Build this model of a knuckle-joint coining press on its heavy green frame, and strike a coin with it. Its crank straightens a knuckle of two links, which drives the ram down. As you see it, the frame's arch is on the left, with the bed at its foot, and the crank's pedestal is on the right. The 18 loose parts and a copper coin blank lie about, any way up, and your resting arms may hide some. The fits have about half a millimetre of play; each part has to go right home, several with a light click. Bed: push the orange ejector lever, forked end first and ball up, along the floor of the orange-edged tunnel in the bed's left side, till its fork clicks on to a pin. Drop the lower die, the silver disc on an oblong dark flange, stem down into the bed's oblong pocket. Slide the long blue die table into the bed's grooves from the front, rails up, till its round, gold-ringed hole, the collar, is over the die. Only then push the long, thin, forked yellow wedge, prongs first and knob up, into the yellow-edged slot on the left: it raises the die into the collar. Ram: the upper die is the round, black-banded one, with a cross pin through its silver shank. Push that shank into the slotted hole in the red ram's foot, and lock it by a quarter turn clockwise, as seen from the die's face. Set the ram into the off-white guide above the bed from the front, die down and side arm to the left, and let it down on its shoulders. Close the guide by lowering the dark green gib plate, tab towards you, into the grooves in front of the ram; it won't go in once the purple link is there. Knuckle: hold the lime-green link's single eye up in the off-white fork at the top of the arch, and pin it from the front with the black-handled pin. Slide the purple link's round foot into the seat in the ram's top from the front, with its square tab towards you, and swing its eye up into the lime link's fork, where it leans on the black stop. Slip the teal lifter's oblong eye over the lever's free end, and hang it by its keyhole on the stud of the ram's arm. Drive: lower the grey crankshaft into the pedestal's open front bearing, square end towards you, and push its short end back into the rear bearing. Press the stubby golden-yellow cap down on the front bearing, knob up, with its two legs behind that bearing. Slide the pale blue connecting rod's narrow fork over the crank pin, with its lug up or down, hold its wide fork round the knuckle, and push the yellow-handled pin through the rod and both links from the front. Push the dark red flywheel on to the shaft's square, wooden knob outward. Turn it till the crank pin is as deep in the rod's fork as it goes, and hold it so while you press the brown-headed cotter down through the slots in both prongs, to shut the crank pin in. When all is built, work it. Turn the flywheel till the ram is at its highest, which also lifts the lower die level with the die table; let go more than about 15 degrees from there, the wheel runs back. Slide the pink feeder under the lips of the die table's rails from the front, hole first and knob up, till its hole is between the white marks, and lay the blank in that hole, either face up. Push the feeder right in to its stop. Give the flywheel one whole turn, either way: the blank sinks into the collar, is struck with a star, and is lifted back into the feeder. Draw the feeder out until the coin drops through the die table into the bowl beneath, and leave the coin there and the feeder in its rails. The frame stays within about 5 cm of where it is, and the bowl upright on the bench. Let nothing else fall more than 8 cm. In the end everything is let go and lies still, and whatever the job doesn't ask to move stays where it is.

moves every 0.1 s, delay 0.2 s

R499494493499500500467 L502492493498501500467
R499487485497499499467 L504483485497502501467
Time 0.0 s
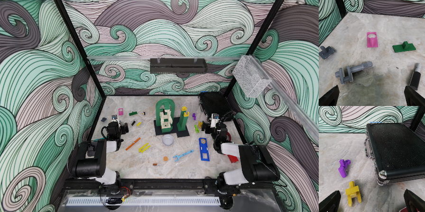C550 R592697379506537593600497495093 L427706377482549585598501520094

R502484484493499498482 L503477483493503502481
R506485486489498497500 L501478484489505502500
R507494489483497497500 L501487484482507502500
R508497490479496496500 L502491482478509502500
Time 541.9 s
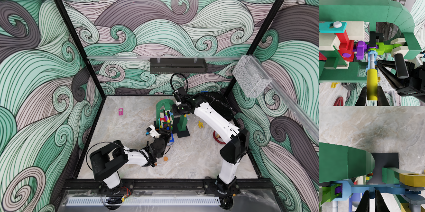C550 R529667379484586549598508518010 L517672357534499594499400499016

L500500502500500500508
L499500503
L499500505
L499500506
L499501506
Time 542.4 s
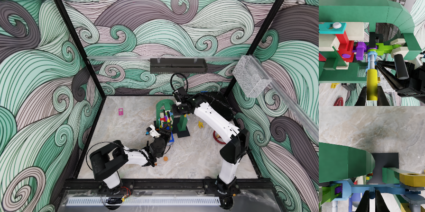C550 R529667379484586549598508518010 L517672358534499594499400499016

L499501506
L499500506
L498500506
L498500505500499500500
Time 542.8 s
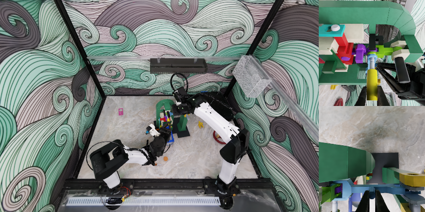C550 R529667379484586549598508518010 L517672359534499594499400500016

L497500504
L497500503
L498501503
L498501502
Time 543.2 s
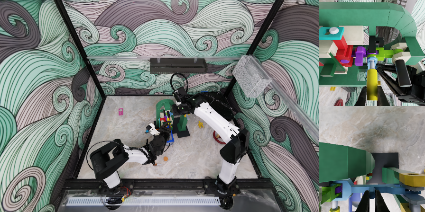C550 R529667379484586549598508518010 L516672360534499594499400500016

L498500502
L498500502
L498500502
L498500502
L498500501
L498500501
L498500501
L498500501
L498500501
L498500501
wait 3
R499500500500500500521
R500500500500500500521
R500500500500500500517
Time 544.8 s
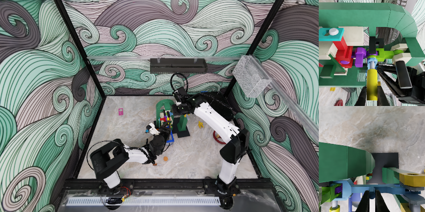C550 R529667379484586549598508518012 L516672361534499594499400500016

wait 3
R500499497
R500497496
R501494494
R501491492
R502486491
R502481489
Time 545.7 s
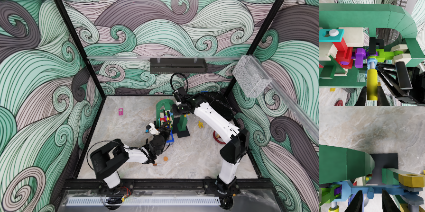C550 R530667379485586549598508517029 L516672361534499594499400500016

R502478488
R503477485
R503480487
R503483489
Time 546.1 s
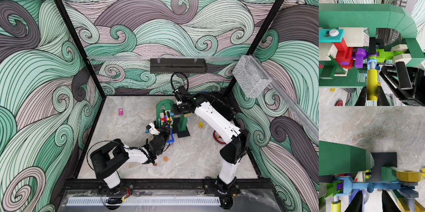C550 R530664377485586549598507518029 L516672361534499594499400500016

R502486491
R502487492
R501487493
R501486494
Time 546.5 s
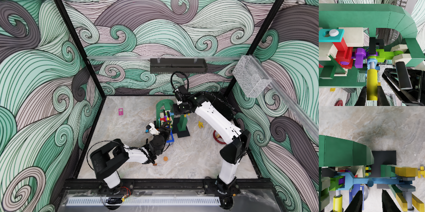C550 R530663376485587548598507518029 L516672361533499594499400500016

R501487495
R501490497
R501497498
hold
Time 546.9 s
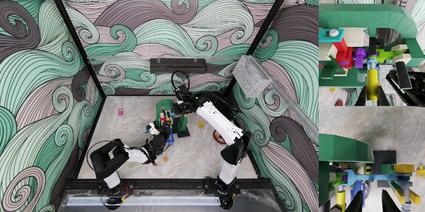C550 R531659375484585549598508518029 L516672361533499594499400500016

R499503501
R499503501
R499503501
R499503501
R499503501
R499503501
R499503501
R499503501
R499503501 L500500502
R499503501 L500500504
R500502501 L500500506
R500502501 L500500508
R500502501 L500500510501500500500
R500503501 L500500512
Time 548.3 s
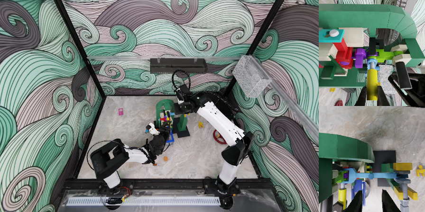C550 R531659374484585549598508518029 L516672361533499594499400499016

R500502501 L499500511
R500502501 L498500510
R500502501 L497500509500499502500
L496499509
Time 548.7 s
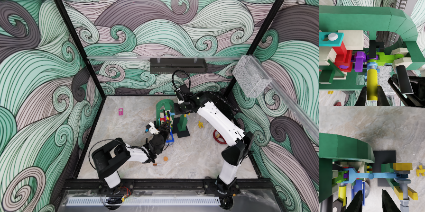C550 R531659374484585549598508518029 L516672363533498594498400498016

L496499509500497502500
L495500510500496502500
L495499509500496502500
L495499509500497501500
L495499509499497501500
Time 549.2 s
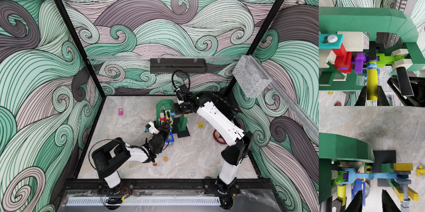C550 R531659374484586549598508518029 L515672363533498594498400498016

L495499509499497501500
L495499509499497501500
L495499509499497501500
L495500508500497501500
L496500506
L496500505
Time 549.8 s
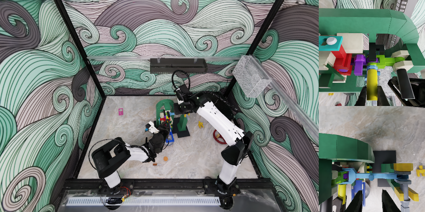C550 R531659375484586549598508518029 L515672364533498594499400499016

L496500504
L496500504
L496500504
L496500504
L496500504
L496500504
L496500504
L496500504
L496500504
L496500504
L498500502500499500500
L501500500500500500500
L502500499
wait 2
L501500499500500500519
L501500499500500500519
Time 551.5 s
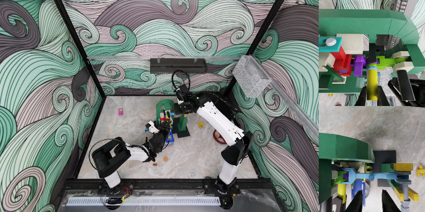C550 R531659375484586549598508518029 L515672364532498595499400499016

L506500496500503500512
L518500489500509500500
L519500489500509500500
L516501490500508500500
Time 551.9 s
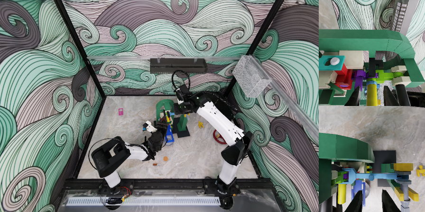C550 R531659375484586549598508518029 L510672367524498597499400499034

L512500493500506500500
L507501497500504500500
L503501499
hold
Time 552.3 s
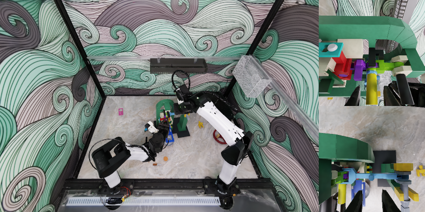C550 R531659375484586549598508518029 L514672365530498595499400499034

hold
hold
hold
hold
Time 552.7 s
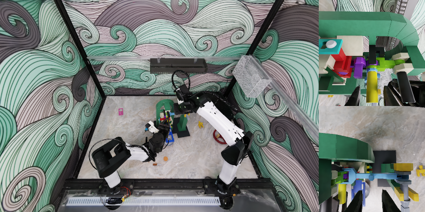C550 R531659375484586549598508518029 L515673365532498595499400499034

hold
R511492496 L498499498
R522483491 L497500497
R534484489499500499500 L497500494
R546484486499500498500 L496500491
R547486485 L495500490
R545491483499498499500 L492499489
R543496483499497499500 L490495489
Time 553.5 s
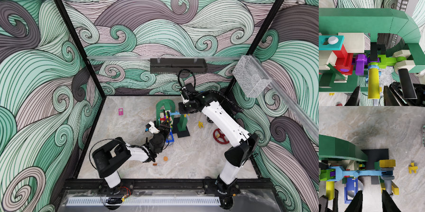C550 R542657374487586549599506515029 L516674363533499594500400499034

R540498484499497499500 L489493488
R539498484500497499500 L489492488
R537497483501496500500 L489493487
R535497483502496501500 L489494487
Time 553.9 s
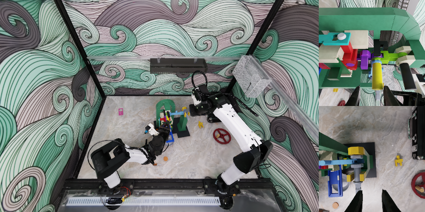C550 R557659370491588546599504513029 L515674360533500594501400500034

R534498481502496501500 L489494482501499501500
R532500480503496501500 L488495477501500504500
R530501480503495501500 L488496475502501506500
R529503478503495501500 L490501479501502512500
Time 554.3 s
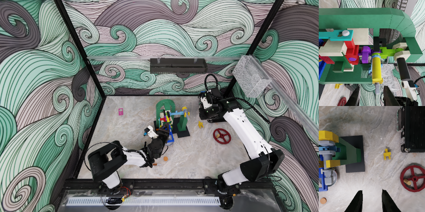C550 R570662365493589544599502512029 L514673355535500594501400499034

R528504478503496501500 L492506483501503516500
R525505477503496501500 L494508486501503518500
R523507476503495501500 L496511486501505520500
R522509475504495501500 L498513487501506522500
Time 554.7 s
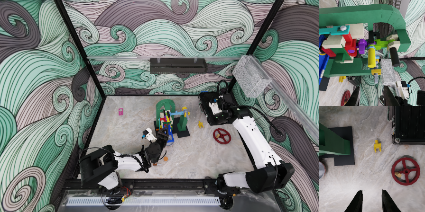C550 R582667358494590543599502511029 L512672349538501592509400497034

R519508476504495501500 L498513489501506521500
R517509475504495501500 L499515488501508523500
R516510475504495501500 L500517487501509525500
R513512475504495501500 L500519487501510527500
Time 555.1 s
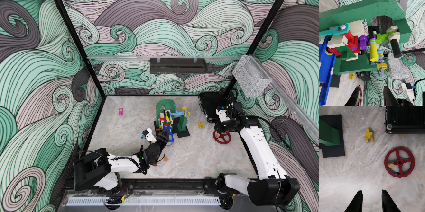C550 R591672349494590544599501511029 L513674346542507590526403495034

R510511477504495500500 L499520488502511529500
R502503487504495501500 L499522489502511529500
R498498495504495501500 L499521489502512529500
R495494500504496502500 L499520489502512528500
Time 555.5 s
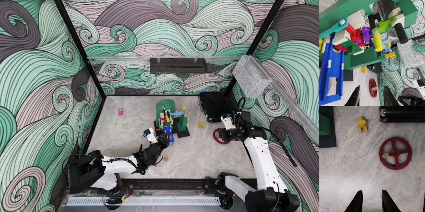C550 R597677341495590544599500511029 L514678343549517586547412491034

R495495500503497502500 L499518489502513528500
R496495500503497502500 L499515489502514527500
R496495499503498502500 L500513489502514526500
R497496499502498501500 L498512488502514525500
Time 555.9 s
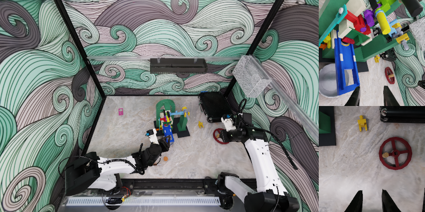C550 R596677342494589545599500513029 L514685339553530579567427483034

R497497499 L497513489502515525500
L495513488502515524500
L495512487501516524500
L493511486501516523500
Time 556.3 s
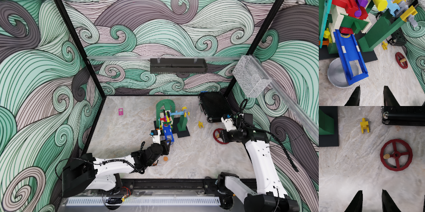C550 R595676341492588547599501514029 L515689335556543571578444472034

L493510485501517523500
L492510483501518522500
L492510482501519522500
L491509481501520521500
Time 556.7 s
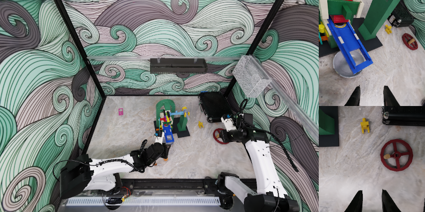C550 R595676341492588547599501515029 L514693331557555561582462458034

L490508480500520520500
L490507479500520520500
L489506479500520520500
L489506480500521520500
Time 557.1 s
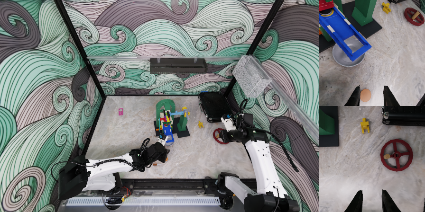C550 R595676341492588547599501515029 L512696325555567549579477443034

L488506480499521520500
L488507480499521520500
L487508480499521520500
L487510481498521521500
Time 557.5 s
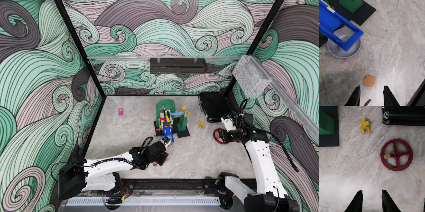C550 R595676341492588547599501515029 L510697320551577539569490429034

L486510482497521521500
L486508484497521521500
L486507485497521521500
L485508487496520522500
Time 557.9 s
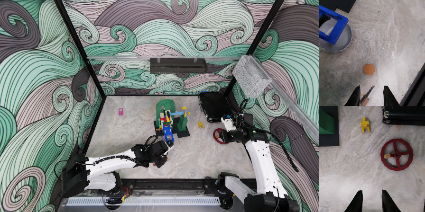C550 R595676341492588546599501515029 L509699316542586527555499417034

L484508488495520522500
L484509488495520522500
L483509489494520521500
L483510490493520521500
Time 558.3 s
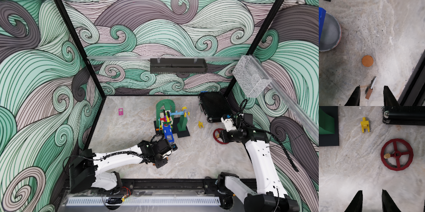C550 R595676341492588546599501515029 L507701314529594517538505408034

L483510490493520521500
L484512491492519519500
L484513492493517517500
L485509493494512513500
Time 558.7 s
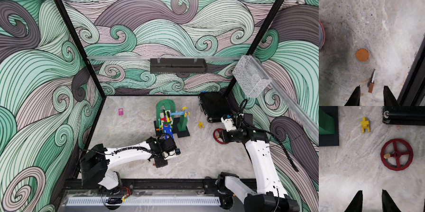C550 R595676341492588546599501515029 L506705313513599508519505402034

L487507494496508509500
L490505495497505506500
L491507496497504505500
L491509496497503506500
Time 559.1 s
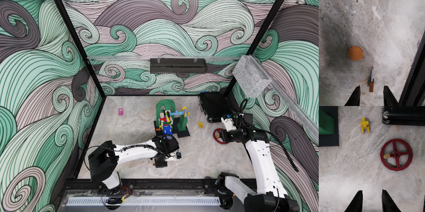C550 R596676341492588546599501514029 L505708312506600504509503400034

L491510496497503506500
L491509496497502505500
L491506497497501504500
L491504497498501503500
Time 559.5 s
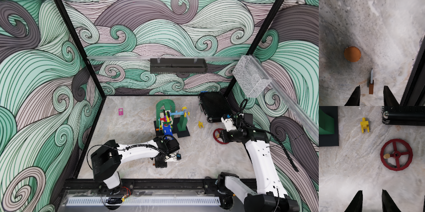C550 R596676341492588546599501514029 L504711311503600502506502400034

L492503497498501503500
L492503497498500503500
L491503496498500503500
L491503496498500503500
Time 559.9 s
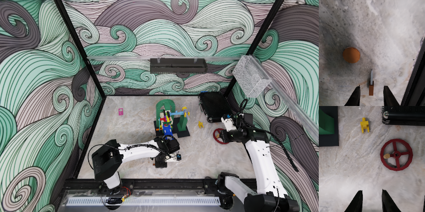C550 R596676341492588546599501514029 L504711311503600502505502400034

L491503496498500503500
L493502497
L495501498
L496500499
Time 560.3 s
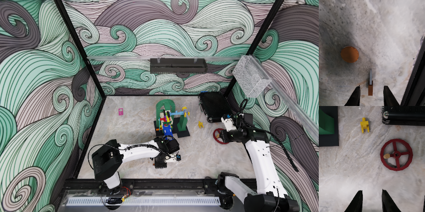C550 R596676341492588546599501514029 L503712311502600501505501400034

L496500500
L497500500
hold
hold
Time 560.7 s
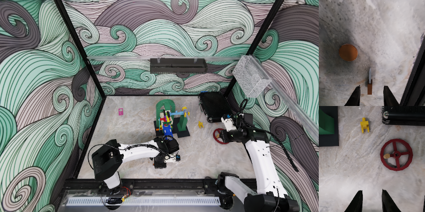C550 R596676341492588546599501514029 L502712311501600500505500400034

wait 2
L501505500500501502500
L500510500500502505500
L500515501500502507500
L501515502501502507500
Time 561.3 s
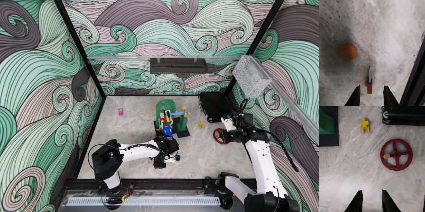C550 R596676341492588546599501514029 L502713311499600499505499400034

L502510504502502505500
L504506505503502502500
L505505505503502500500
L506505505503501499500
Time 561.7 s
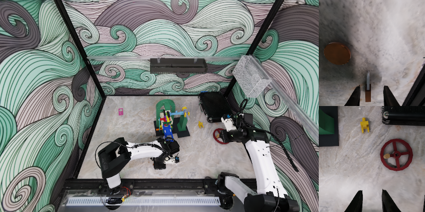C550 R596676341492588546599501514029 L500718310491600497505497400034

L506507505503501499500
L504508504
L503508504
L502508503
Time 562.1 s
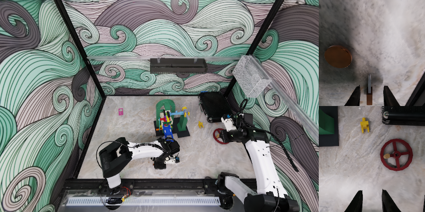C550 R596676341492588546599501514029 L501719311492600498504498400034

L503506503
L503504503
L503503503
L503503503
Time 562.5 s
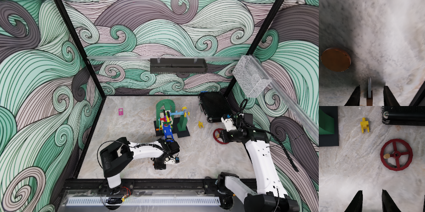C550 R596676341492588546599501514029 L501720311492600498504498400034

L503503503
L502502503
L502501502
hold
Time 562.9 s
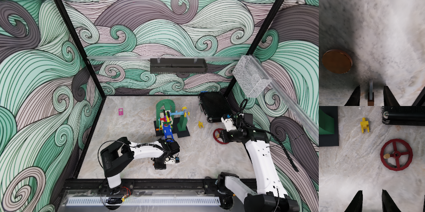C550 R596676341492588546599501514029 L501721312492600499504499400034

hold
hold
hold
hold
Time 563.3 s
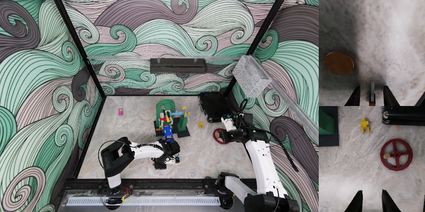C550 R596676341492588546599501514029 L501721312492600500504500400034

L500499500500500500466
L500500499500500500466
L500500500500500500485
hold
hold
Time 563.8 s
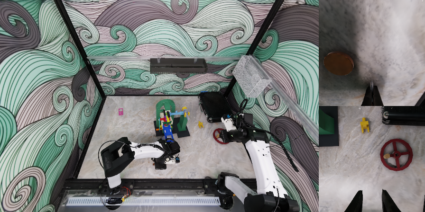C550 R596676341492588546599501514029 L501721312492600500504500400004

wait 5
L500498500
L500495500
L500491500
L500487500
L502474501499496498497
L503463502499492496497
L504462503498485493497
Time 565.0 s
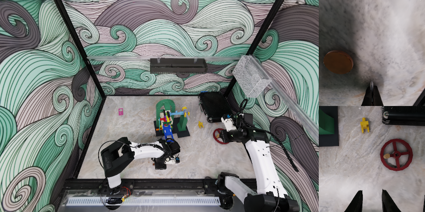C550 R596676341492588546599501514029 L501720312491600499504500400004

L503466503497479490497
L502477503495475490497
L503483502494473489497
L506487502493473488497
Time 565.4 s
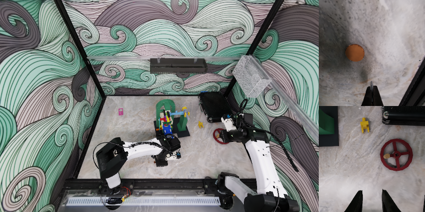C550 R596676341492588546599501514029 L503711314499600499517499402004

L508488503494472487497
L509490504494472486497
L509491505493472486497
L510490506493472486497
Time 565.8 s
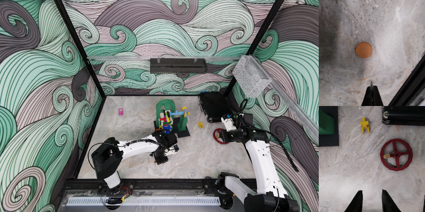C550 R596676341492588546599501514029 L503709315508600494540491409004

L511489508493472485497
R491489495501499502500 L512489508493473485497
R482479490502498503500 L511488508493474485497
R483479490502498503500 L510489506494480487497
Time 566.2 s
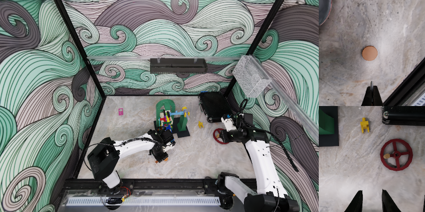C550 R595676341492588546599501514029 L504708317519598492561481423004

R473485490504499504500 L510488505495482488497
R465494491503500505500 L510488506494482488497
R462498492503500505500 L509488506495483488497
R464498497505503504500 L508487508494481487497
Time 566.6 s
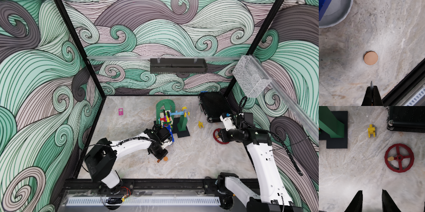C550 R587669339487585551598502521029 L506707319529595491572472436004

R466497503507506503500 L509486508493480486497
R473497507507507503500 L509486508494483488497
R474493511509510504500 L509485508494483488497
R473491513511511504500 L509485508494483487497
